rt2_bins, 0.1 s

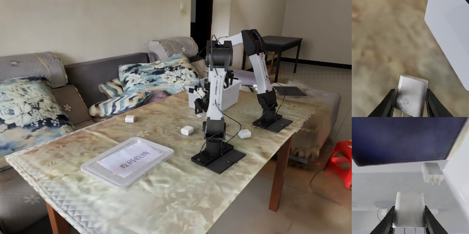R 286 -284 113, -37 -8 -93, 14 -99 3, 41. L 274 -21 40, 60 -19 -78, -29 -96 1, 47. Camera -533 988 553, 64 -66 -39, -71 -70 0

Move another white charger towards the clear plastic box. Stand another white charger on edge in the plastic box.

0 128 128 127 128 128 127 172 128 128 127 128 128 128 152
